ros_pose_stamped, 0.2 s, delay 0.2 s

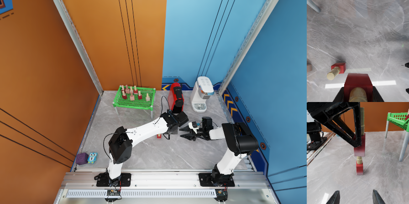R 264 -121 97, 1 100 -8, 100 -1 -3, 43. L 265 -24 142, 40 -2 -92, -7 -100 -1, 33. Camera -124 66 892, 64 0 -77, 0 -100 -1
right_pose: {position: {x: 0.2643, y: -0.1207, z: 0.0966}, orientation: {x: -0.529, y: -0.511, z: -0.474, w: 0.484}}
right_gripper: {position: 0.0426}
left_pose: {position: {x: 0.2652, y: -0.0244, z: 0.1420}, orientation: {x: 0.979, y: -0.034, z: 0.203, w: 0.003}}
left_gripper: {position: 0.0328}

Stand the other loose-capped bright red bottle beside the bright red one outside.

right_pose: {position: {x: 0.2646, y: -0.1207, z: 0.0969}, orientation: {x: -0.529, y: -0.512, z: -0.474, w: 0.483}}
right_gripper: {position: 0.0418}
left_pose: {position: {x: 0.2717, y: -0.0243, z: 0.0754}, orientation: {x: 0.975, y: -0.003, z: 0.222, w: -0.010}}
left_gripper: {position: 0.0000}
